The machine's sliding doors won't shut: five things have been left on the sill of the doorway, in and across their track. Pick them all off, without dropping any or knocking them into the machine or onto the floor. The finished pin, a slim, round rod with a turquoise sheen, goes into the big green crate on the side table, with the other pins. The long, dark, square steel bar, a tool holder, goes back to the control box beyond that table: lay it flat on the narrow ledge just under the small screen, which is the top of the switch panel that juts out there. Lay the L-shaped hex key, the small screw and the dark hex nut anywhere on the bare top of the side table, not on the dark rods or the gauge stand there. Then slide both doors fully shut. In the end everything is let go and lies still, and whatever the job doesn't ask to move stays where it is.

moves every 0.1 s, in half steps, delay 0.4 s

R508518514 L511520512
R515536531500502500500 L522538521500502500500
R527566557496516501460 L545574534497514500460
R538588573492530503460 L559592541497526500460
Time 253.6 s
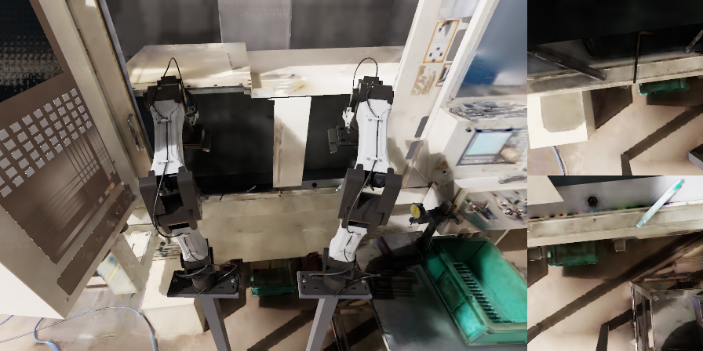C539 R566614419503588547600498498093 L446612418502587549600499497092

R547608585488546504460 L572610544496538501460
R551616584486558505478 L577616548496546501475
R555614586488566504490 L579622554492554503487
R552612586489568505500 L582628559491558504500
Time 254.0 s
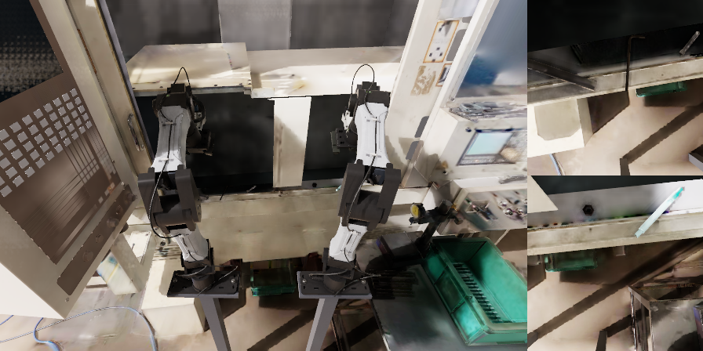C539 R569623427504588547600498495053 L452623425506587549599499489053

R552612588489570505500 L585626562492560503500
R553608590492570506500 L584624565494560502500
R552588596500566503500 L579614561494556502500
R550568600506560501500 L574608558494552502500
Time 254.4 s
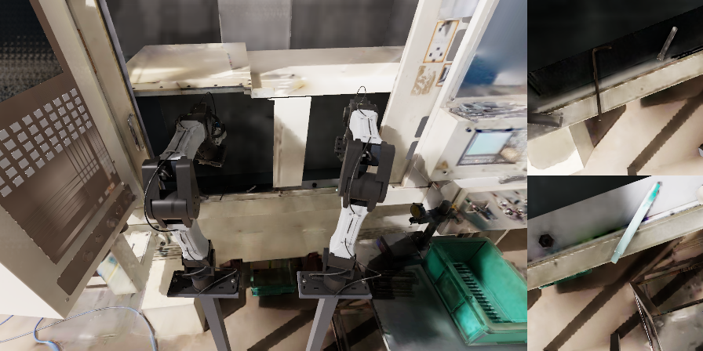C539 R577641441513592538596498472032 L462640434514588546595501470029

R541544581509546499500 L559582544497538500500
R535532566510532497500 L548556539502526499500
R526506543512520496500 L533516528506516495500
R519488533511514495500 L524496520506512495500
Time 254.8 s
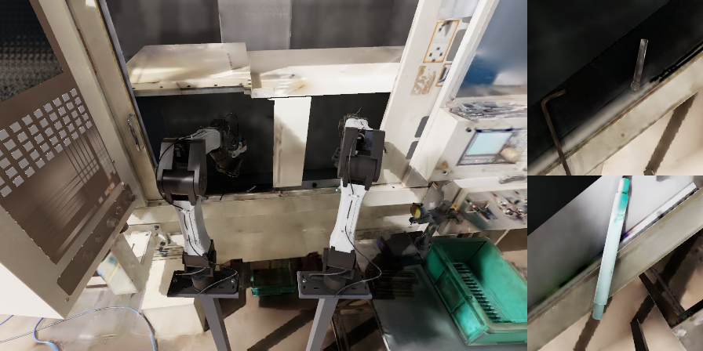C539 R584666455519596521581497441032 L474663447524591535582501443029

R516478525511510495500 L517486517506508495500
R515478524511508495500 L516486518506506495500
R514480522508506494500 L516486518506506495500
R511480522508506494500 L516486518506506495500
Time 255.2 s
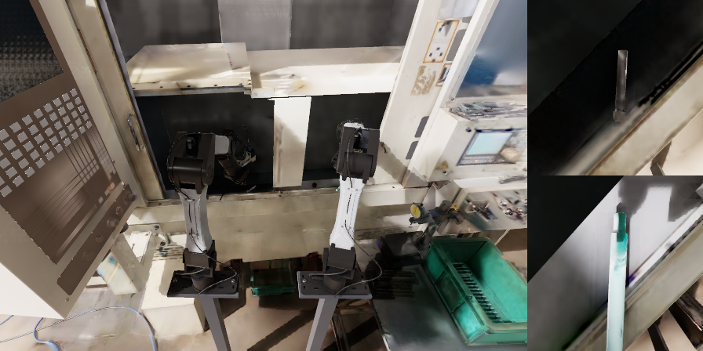C539 R586673460520596519574497433032 L478672450526592531577500436029

R510484517506504495500 L514490512505506496500
R506494508 L509496506
R504500505 L506500501
hold
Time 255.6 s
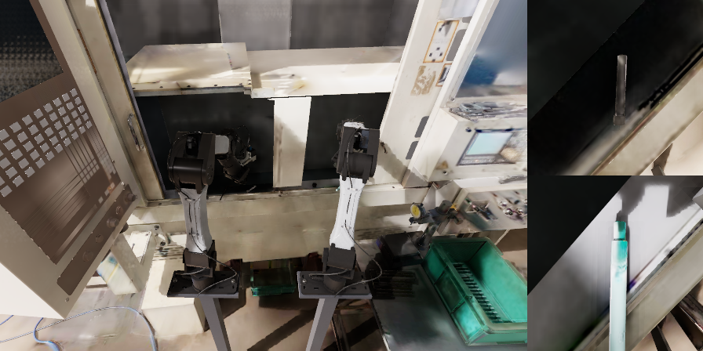C539 R587671462522595521573498432032 L479671451527591532576500435029

hold
hold
hold
hold
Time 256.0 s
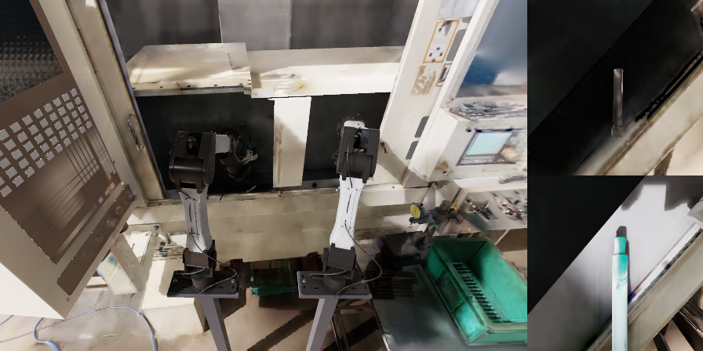C539 R588671463524595522572498431032 L480671452529590532575500433029

hold
R508526501498502501500 L508526504496502501500
R517552503494502502500 L517554507493502500500
R522582504492502503500 L525580511491504501500
R527596503490504503500 L528590512491502501500
R523582508496502501500 L523574518497500500500
R517568510498500501500 L516558523502498499500
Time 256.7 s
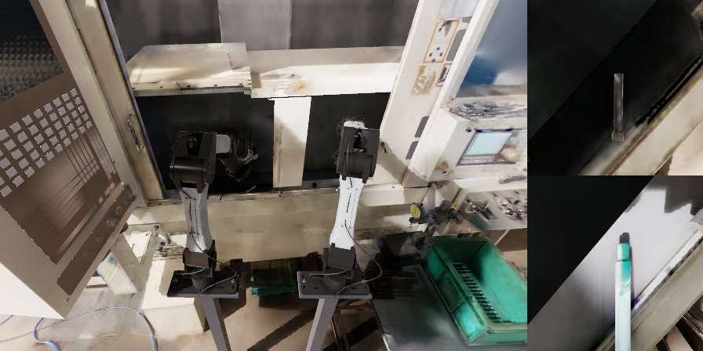C539 R589672465524594523572499431032 L482673453529590532574500433029

R511548505 L508538514
R507538493 L502530503
R503528488494498502500 L500520497496494501500
R502520486494496502500 L498512497497494502500
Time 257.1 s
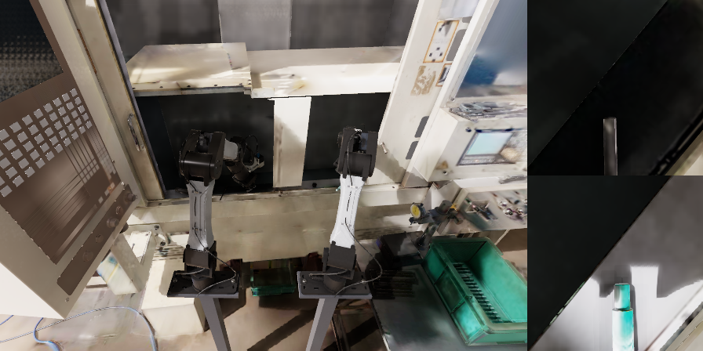C539 R593685469525594524570499429032 L487685459531590532571501430029

R499516486496496501500 L496508495
R499516486494496502500 L495506496
R499518481494498502500 L493506497
R499518481492498503500 L493506497
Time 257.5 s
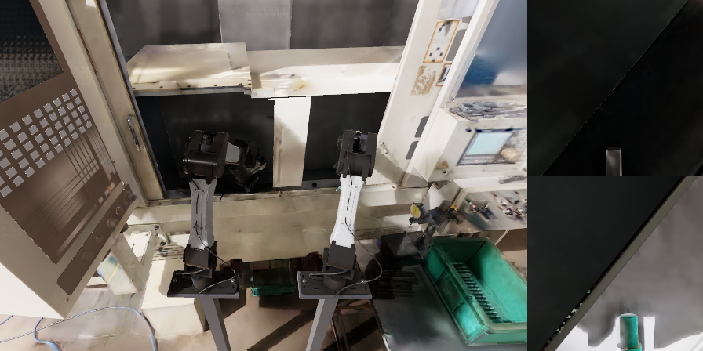C539 R594688470525594524570499428032 L488688459531590532571500430029

R499518481492498503500 L493506497
R495514484494498502500 L495506496
R495514486495498504500 L496506495
R494508492 L496504495
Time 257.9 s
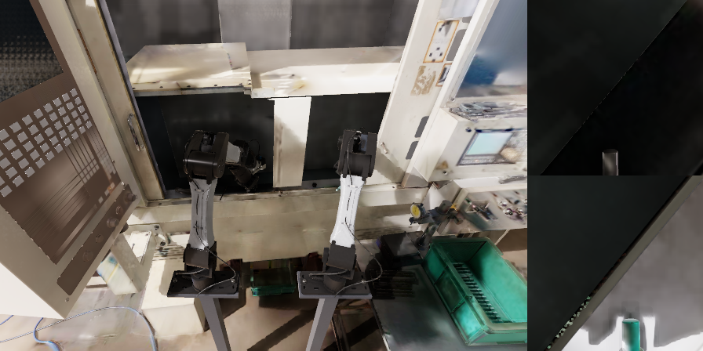C539 R594688471525594524570500429032 L488688459530590532572500431029

R496500498 L499504496
L499504496
L499504496
L499504496
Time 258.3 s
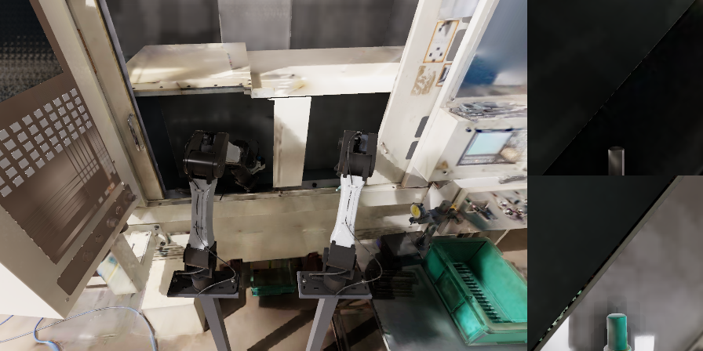C539 R595690469525594522571498429032 L488689459529590532573501432029

L499504496
L499504496
L499504496
L499504496
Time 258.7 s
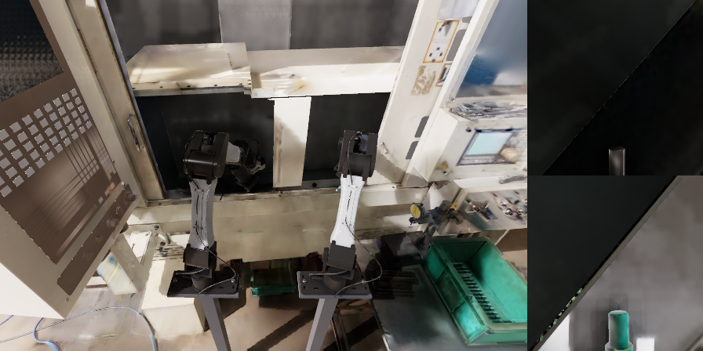C539 R594690468524595522571499429032 L488689459529590532573501432029

R501498502500500500469 L499504496499502498471
R501498502500500500469 L499504496499502498471
R501498502502500499490 L500502497499500498492
R501498502502500499490 L500502497499500498495
R501498502502500499489 L499502498499500498495
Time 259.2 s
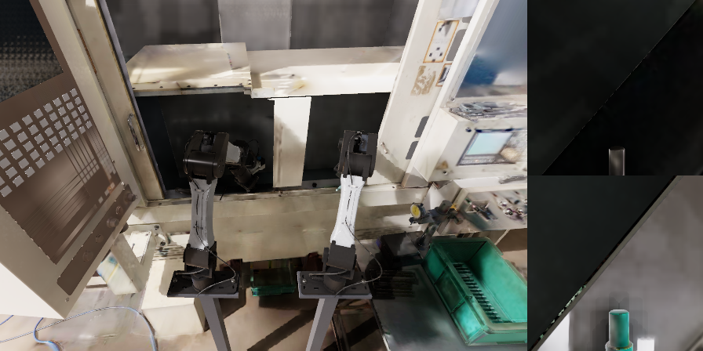C539 R594690468523595522571499429021 L487689459529590532573501432019

L500502497499500498495
hold
hold
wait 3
R503472508503500498490 L501474509504500499495
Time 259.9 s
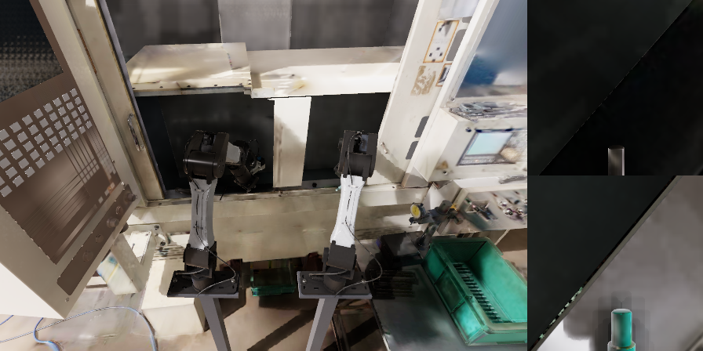C539 R594690468523595522571499429012 L488689459529590532573501432006

R507444517509500496490 L503446518510500497495
R513406488509496496490 L502428489508502497495
R519368462508492494490 L500410463506502495495
R534342424510486493490 L515418418510504493495
R543338400513482493490 L530442377509506489495
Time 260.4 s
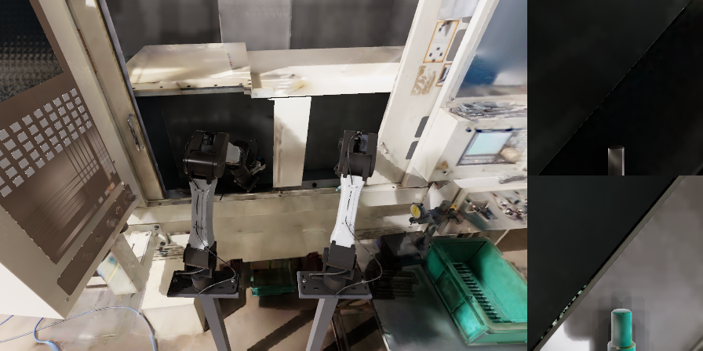C539 R594690468523595522571499429012 L488689459530590531573500432006

R552354384513478493490 L574466384515508489495
R572368371510482490490 L611478405516510488495
R595374369512486489490 L638490432514508492495
R595380369512484489490 L641500445509502496495
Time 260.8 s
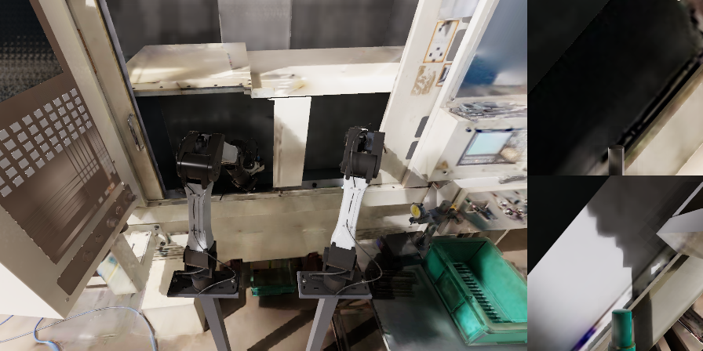C539 R596674457521595523576499435012 L488683444532590529572497430006

R608386370512488486490 L643510463508498497495
R607398365511484487490 L642526471504494499495
R581416380509468491490 L642538478503494500495
R576420393513460491490 L657522495508494497495
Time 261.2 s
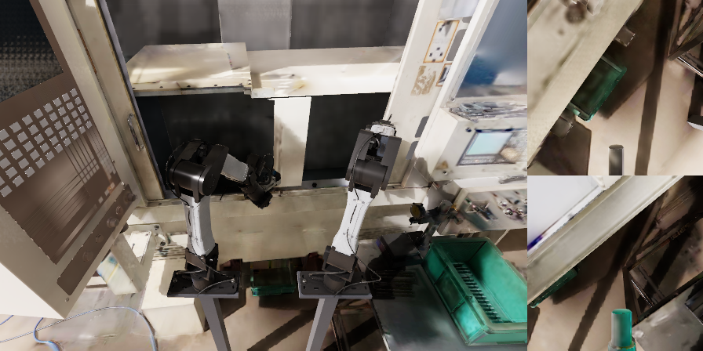C539 R605657435517595528583501445012 L510685427540587529562497422006

R587420398518458487490 L668510507511494495495
R593420396522458482490 L671510507513494493495
R598444400520456483490 L670516506511496492495
R602470402517454485490 L670520503510496493495
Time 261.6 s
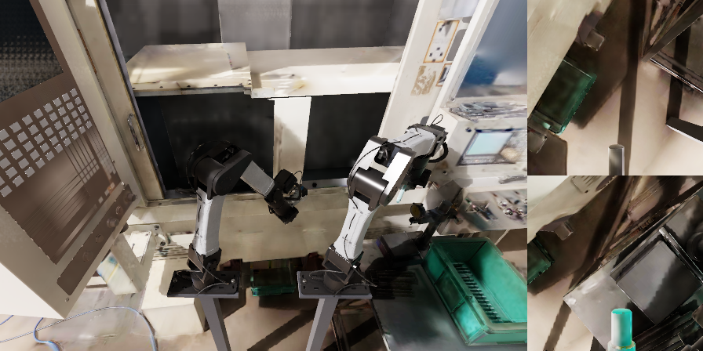C539 R623649407516595525583501445012 L534696417540589523557495418006

R606512411515452489490 L672518499510498493495
R608534417513452488490 L673514493508500494495
R605560434512454489490 L672508489508502494495
R603578445511456487490 L673504486508502494495
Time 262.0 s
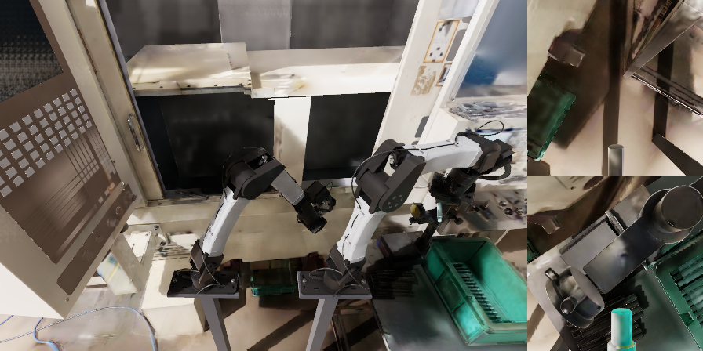C539 R639643384516593533589501454012 L560704413541589521554495416006

R598596458509458489490 L652510489510502493495
R599606466508462487490 L635518491510500490495
R593614472508466487490 L587528501510498493495
R588620475506470488490 L554532510510496493495
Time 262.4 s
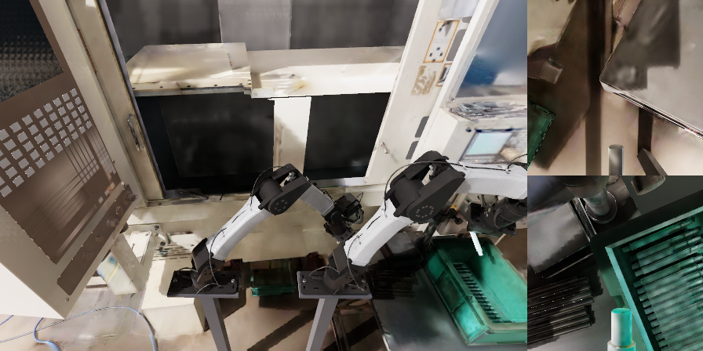C539 R655656368508592537595504470012 L586713407540590517550494413006

R575628480506474488490 L529518516508494494495
R567636486506478488490 L526504518510494493495
R548634495506484491490 L523496518508494494495
R537632500507490493490 L516496515508496497495
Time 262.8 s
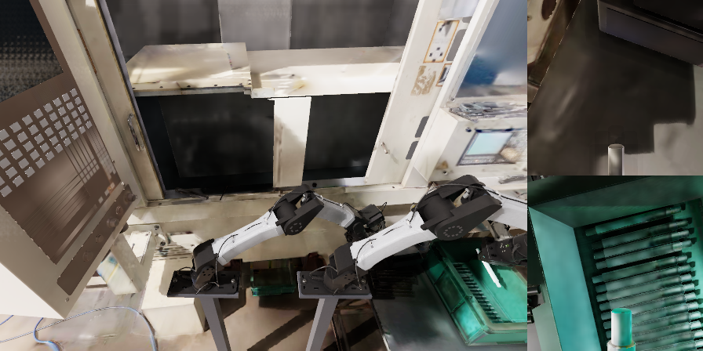C539 R668680360502592539599504485012 L600723403541590516547494412006

R525600507508494494490 L512496513508496497495
R516574508506496495490 L509496513509496499495
R514544509508498497490 L508496511507496500495
R510532510508498497490 L508496511507496500495
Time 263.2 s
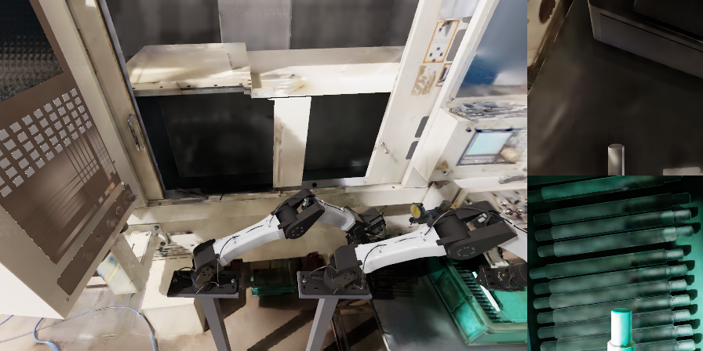C539 R675706357502592539600501493012 L602724404543589517547493412006

R507522510507498500490 L507496510507496500495
R507512510507500500490 L505496506
R507504510507500500490 L502496503
R510500510508500497490 L503496500
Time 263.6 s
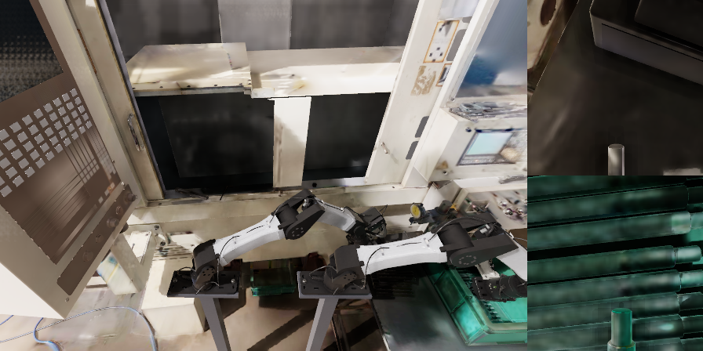C539 R676716356502592539600500494012 L603724405544588518548494412006

R510500510508500497490
R509500509507500500490
R506500508507500500490
R509500506
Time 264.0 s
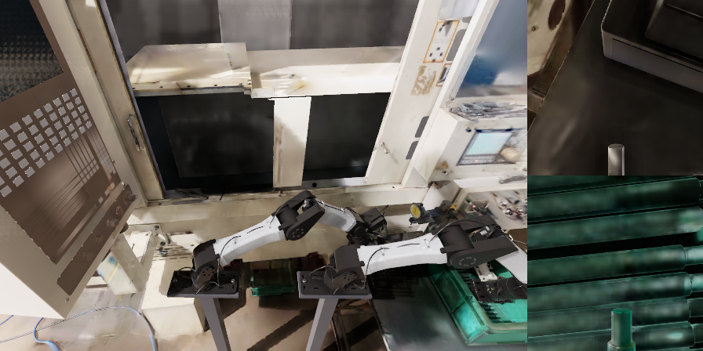C539 R676718356502592539600500495012 L603724406543588521549497413006

R507500503
R504500502
hold
hold
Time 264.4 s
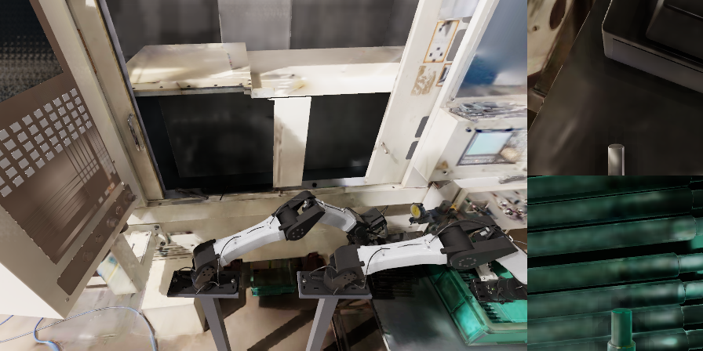C539 R676718358502591542600500495012 L603724406543588521549497413006

hold
R502500499499500498529 L502498499499500498519
R500500500497500500529 L502498499499500498519
R497500500498500501520 L502498499499500498513
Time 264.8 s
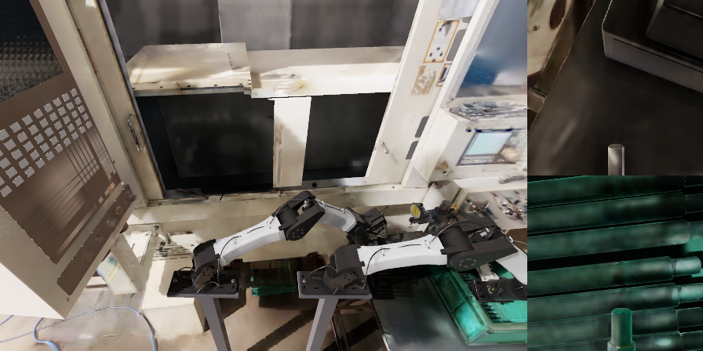C539 R677718358503590542600499495012 L603724406543588521549497413006

hold
hold
hold
R504482499498500497500 L503478500
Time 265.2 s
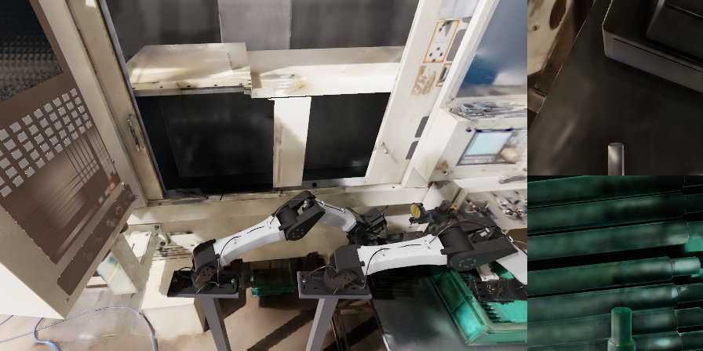C539 R677718358503590543600499495039 L603724406543588521549497413024

R510464497498500494500 L506456501501502494500
R515424497499500491500 L478432501502496499500
R521382495498500487500 L450408502500492503500
R512330499498498487500 L421388510503484498520
R507288503498498484500 L409372524509476489520
R474284512501496484500 L393362536516468481510
R438300517503494488500 L378366549518460477500
R391340527504490495500 L363372550519456479500
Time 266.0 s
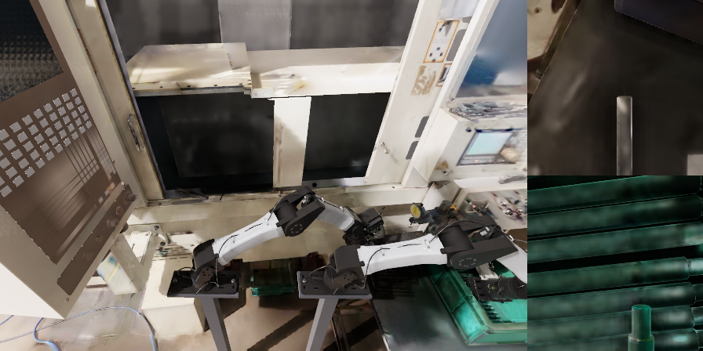C539 R674711358498590543600505495039 L595720403538590520551497414034

R365376536507488500500 L357376544519452482500
R350406545508488501500 L351380536520452483500
R346418550508486501500 L349380533521450485500
R342428555509486499500 L343384532522450486500
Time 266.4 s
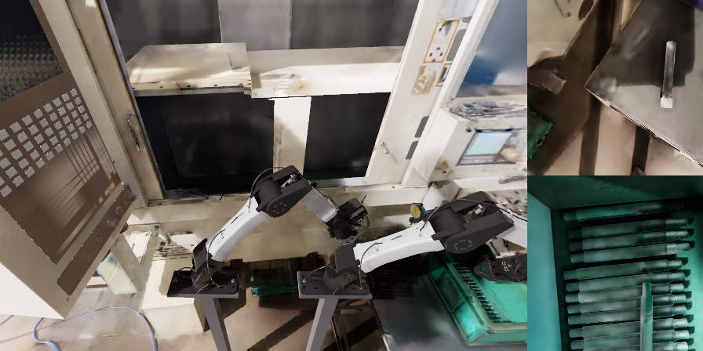C539 R666681358501591542600501496039 L577703406544584532563496423044

R341438556508486497500 L340386532524448485500
R338454566506488498500 L337392531525448487500
R342466572503488498500 L335396531525448490500
R350478589503488500500 L331400526524448492500
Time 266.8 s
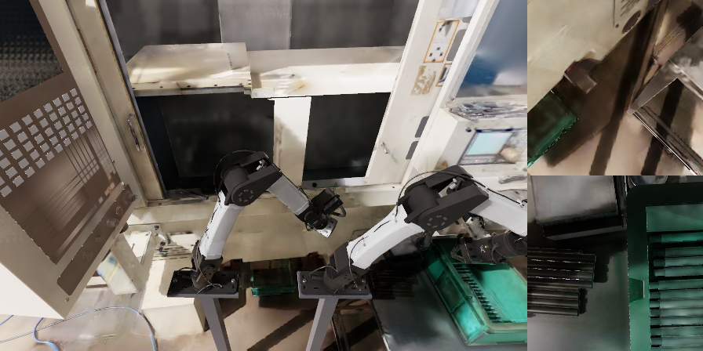C539 R641669364495590544600504502039 L553687408540578548579497438044

R360488599501490502500 L330402524524448492500
R373498614498490504500 L332404523527450493500
R380504621496494508500 L329406523526450496500
R393508625491496509500 L328410518526450498500
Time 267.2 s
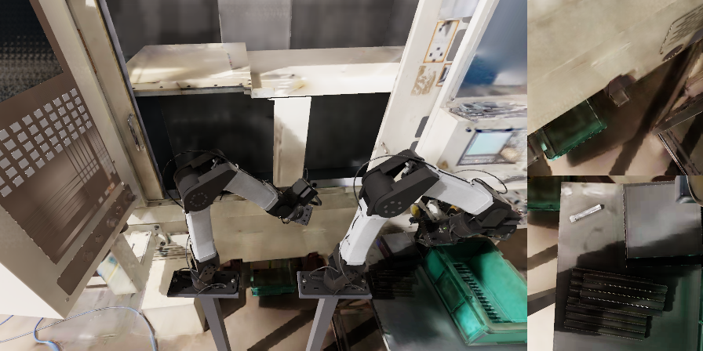C539 R615663376491590544599503514039 L528671411531571564591498458044

R399512623487500509500 L329412516526450498500
R409512623486502508500 L329416513526452501500
R417516624484502509500 L329420510524454505500
R429510633486502505500 L331422506521456509500
